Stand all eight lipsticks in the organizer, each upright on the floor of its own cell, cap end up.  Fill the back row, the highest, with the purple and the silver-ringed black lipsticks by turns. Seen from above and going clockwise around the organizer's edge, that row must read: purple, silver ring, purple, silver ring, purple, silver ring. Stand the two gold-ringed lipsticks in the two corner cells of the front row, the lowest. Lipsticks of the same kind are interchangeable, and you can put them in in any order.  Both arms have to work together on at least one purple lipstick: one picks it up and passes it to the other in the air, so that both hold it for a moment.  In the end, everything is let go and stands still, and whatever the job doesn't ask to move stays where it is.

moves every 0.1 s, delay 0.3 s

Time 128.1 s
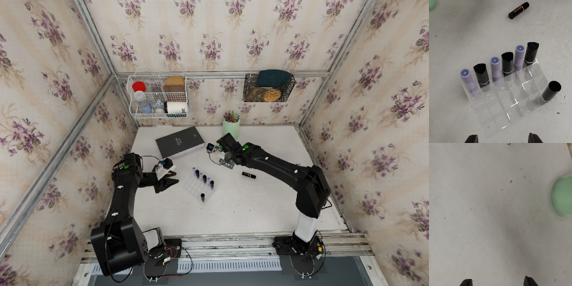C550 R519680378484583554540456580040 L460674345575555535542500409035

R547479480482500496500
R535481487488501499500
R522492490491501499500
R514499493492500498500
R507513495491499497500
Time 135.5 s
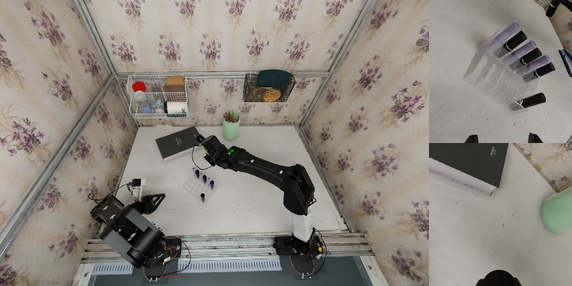C550 R496673382477562575573459555019 L444685329566539565568432472035

R463435453513509561500
R472451451508505550500
R484466463505504534500
R493475476503503523500
R500486493502505514500
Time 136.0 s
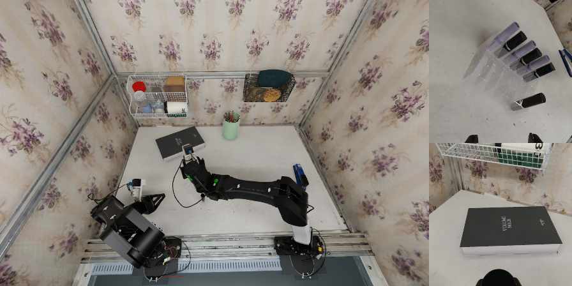C550 R468659362455522587589505545019 L444685329566539565568432473035

R505495504501506508500
R505507509501506504500
R505516510501505501500
R505520510501505500500
R505519510501505500500
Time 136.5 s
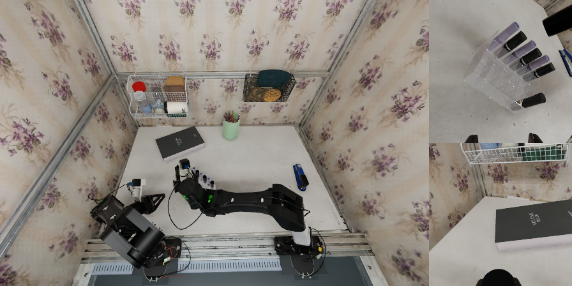C550 R462663351451517586587517546019 L444685329565539565568432473035

R504501509502505503500
R504485509503505507500
R505473509503505509500
R505470509504505510500
R505470509504505510500
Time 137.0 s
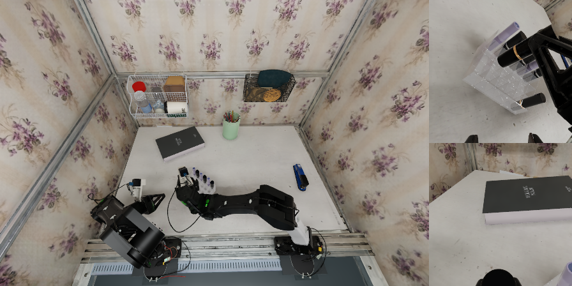C550 R462680351454525585589507546019 L444685329565539565568432473035

R505470509504505509500
R504472508503504508500
R504475507503503507500
R503478505502502506500
R502480504502501505500
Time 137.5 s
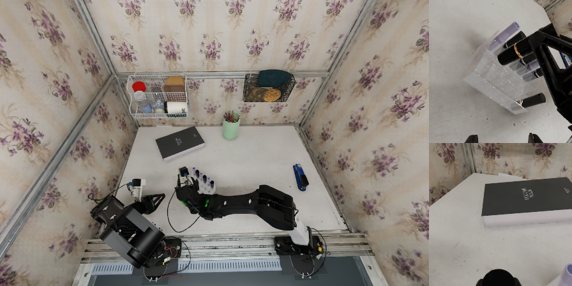C550 R462679352455523586589509544019 L444685329565539565568432473035

R501484501501500504500
R499490500
R499497499
R498502499
R499503499
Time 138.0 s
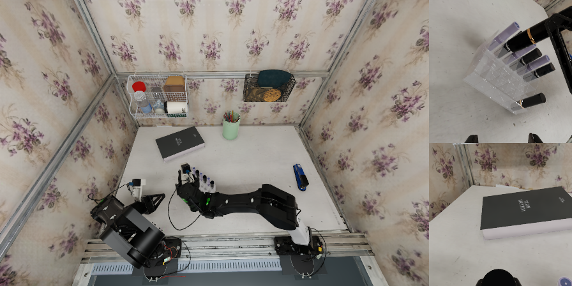C550 R463673353456518588590514542019 L444685329565539565568432473035

R499503499
R499503500
R499503499
R499502500
R499503499
R499502500
R499502500
R499502499
R499502500
R499502500
hold
R500502500
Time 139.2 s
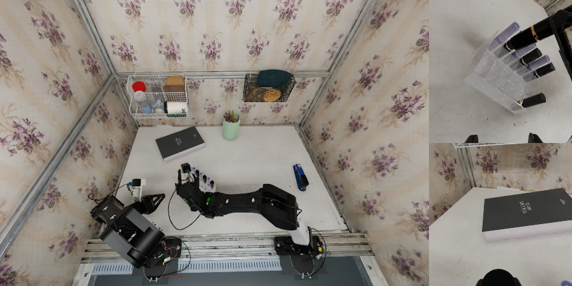C550 R463673353456519588589514542019 L444685329565539565568432472035

R500502500
R500502500
R500517500499501496500 L500501500
R501532500498501493500
R502543500497501490500
R503553500497501488500
R504548500497501489500
R505538500498501492500
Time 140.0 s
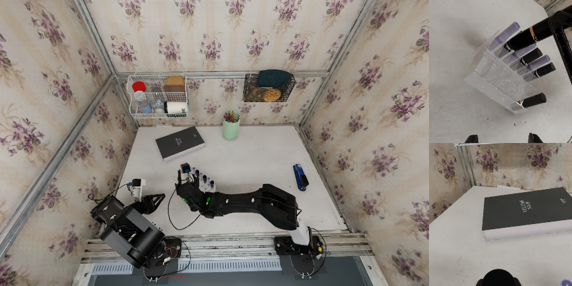C550 R463675353456520587590512543019 L444686329565539565568432472035

R505528499498501494500
R505523499499501495500
R505522499499501495500
R505522499499501496500
R505522499499501496500
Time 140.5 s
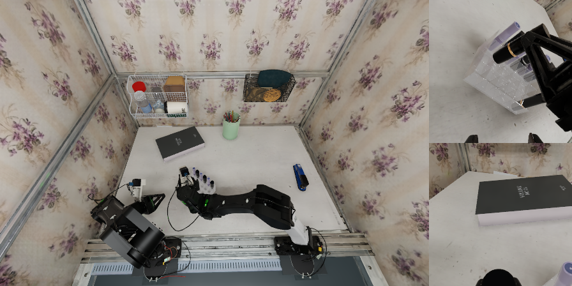C550 R463682353457524587590508542019 L443686329565539565568432472035

R505522499499501495500
R504519500499501496500
R502511500
R502503500
R501498500
R501498500
R501497500
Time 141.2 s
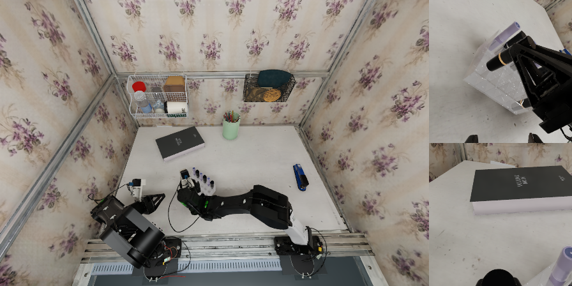C550 R464688353458527587591504542019 L443686329565539565568432472035

R500498500
R500498500
R500498500
R500498500
R499498499
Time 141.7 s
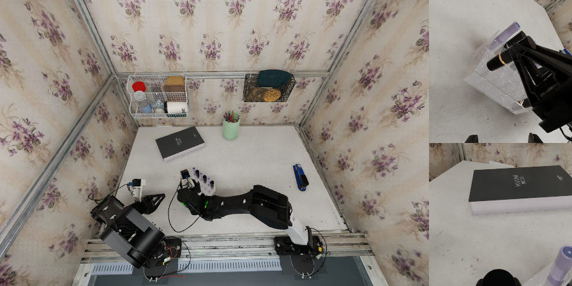C550 R464688353459527587591504541019 L443686329565539565568432472035

R499498499
R499498499
R499498499
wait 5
R500499501500501501500
R500500501500502500500
R500501500499504500500
R499503501499506499500
R499505501498507499500
R499509499498508498500
R500514497498506496500
R501514497498505496500
R501512498499503496500
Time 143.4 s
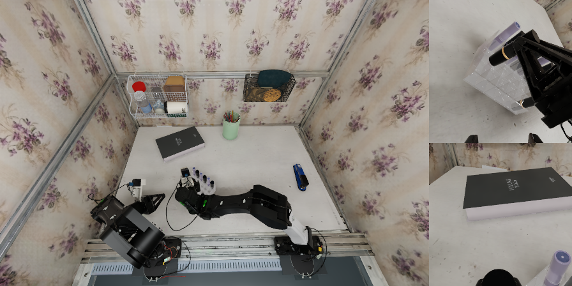C550 R465687355465526590594507534019 L443686329565539565568432472035

R500509499499502497500
R499507499
R498506499
R498506499
R498506499
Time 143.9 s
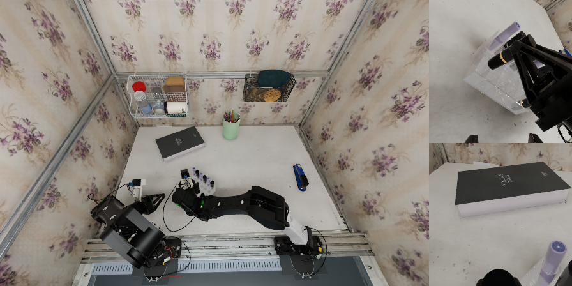C550 R465688354469528591595505531019 L443686329565539565568432472035

R499504498
R499502499
hold
hold
hold
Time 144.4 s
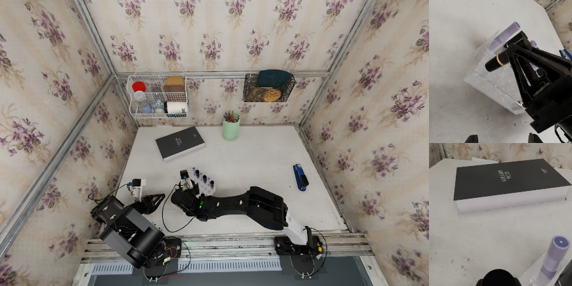C550 R465690354470529591595503530019 L443686329565539565568432472035

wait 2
R500503500500501501500
R500506500499501502500
R500506500499501503500
R500507500499501502500
R500507500
R500508500499500500500
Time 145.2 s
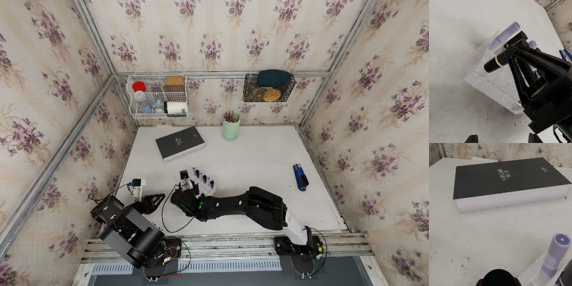C550 R465692354471530591595504530019 L443686329565539565568432472035

R500509500500500499500
R500509500
R500511500500500498500
R501510500
R500507501500500496500
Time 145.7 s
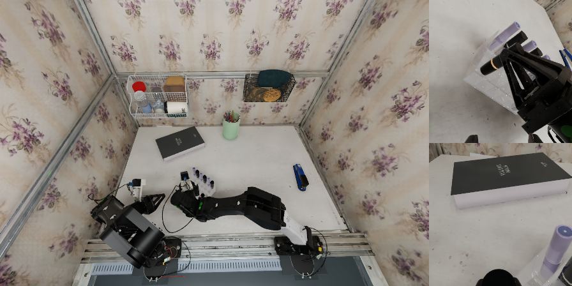C550 R465694354471530591596505529019 L443686329565539565568432472035

R500507501500499495500
R499507502501498494500
R499506503501498493500
R499507503501498493500
R498506503501499494500
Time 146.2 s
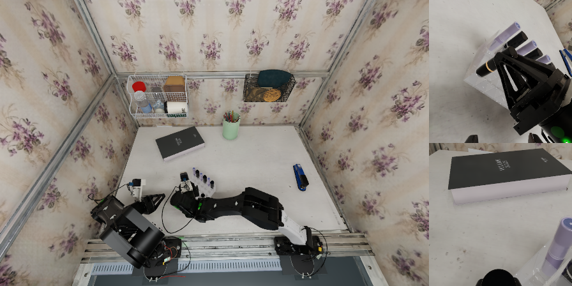C550 R465697354472531591596503529019 L443686329565539565568432472035

R499507502500499495500
R500508502500499496500
R501509501499500498500
R500510500
R500508500
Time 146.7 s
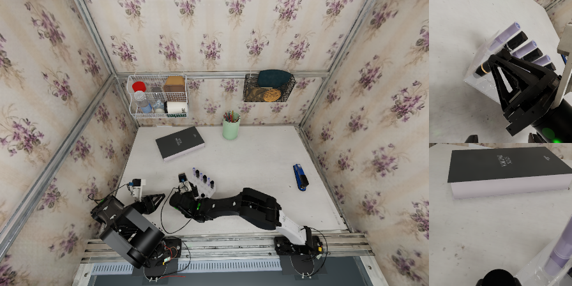C550 R464699354472532591595498530019 L443686329565539565568432472035

R501507501499501501500
R501506502
R501504502
R501503502
R501501502
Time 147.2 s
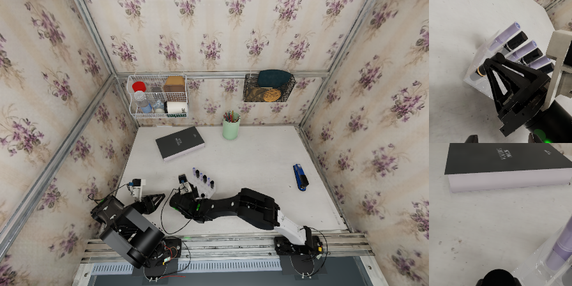C550 R464702354473533591596497529019 L443686329565539565568432472035

hold
hold
R500500501499500501522
R500500500499500501522
R500500500499500501514
hold
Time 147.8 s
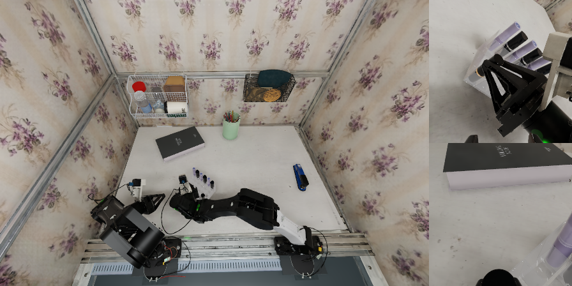C550 R464703354473533591596497529023 L443686329565539565568432472035

hold
hold
R500495497500499500500
R501490493500498501500
R503480485
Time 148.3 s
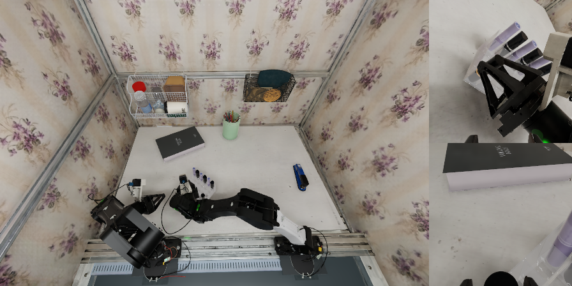C550 R464703354473533591596499529040 L443686329565539565568432472035

R506471479500497502500
R509460466500498502500
R512453458
R515456457500501501500
R520465460500503498500
R522478471500505496500
R522484480501505496500
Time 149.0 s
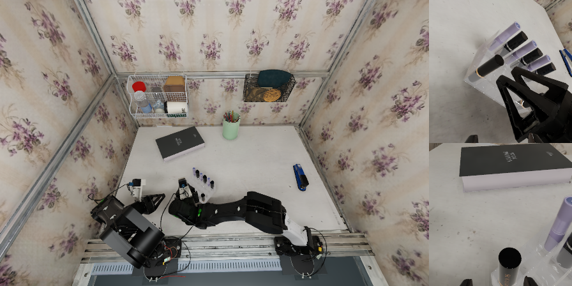C550 R464694344469533589595501532040 L443686329565539565568432472035

R518487491501505497500
R514485497502504499500
R511484500502503500500
R508482500502502501500
R507482500
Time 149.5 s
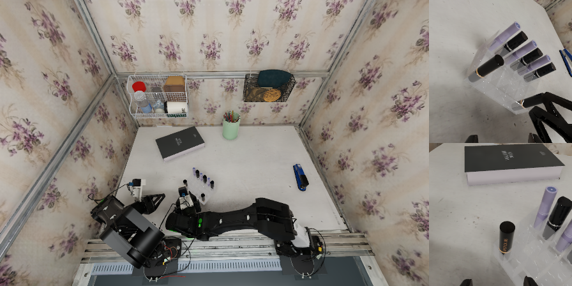C550 R468690333472535589595498531040 L443686329565539565568432472035

R506482500
R505485500
R504492500
R502501499
R501505499
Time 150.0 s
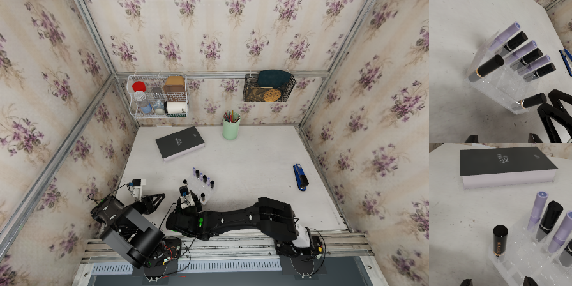C550 R470687333473534590596498529040 L443686329565539565568432472035

R501506499
R501506499
R500505500
R499503500
R499502500
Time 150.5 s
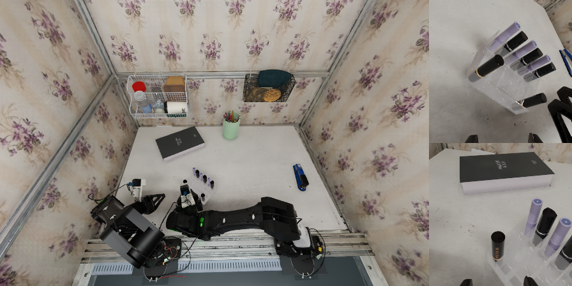C550 R471685333474533591596498528040 L443686329565539565568432472035

R499502500
R499502500
R499502500
R499502500
R499502500
R499502500
R499502500
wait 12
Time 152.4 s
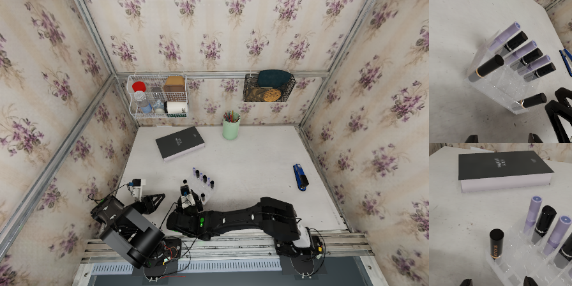C550 R471686333474533591596498528040 L443686329565539565568432472035

hold
hold
hold
hold
hold
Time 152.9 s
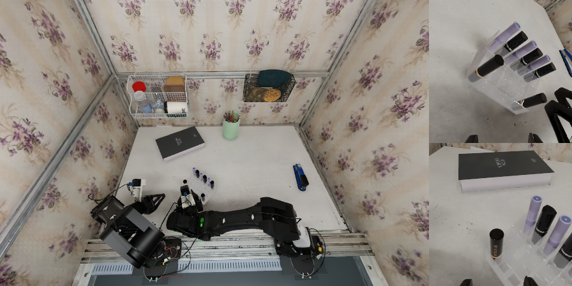C550 R471686333474533591596498528040 L443686329565539565568432472035

done
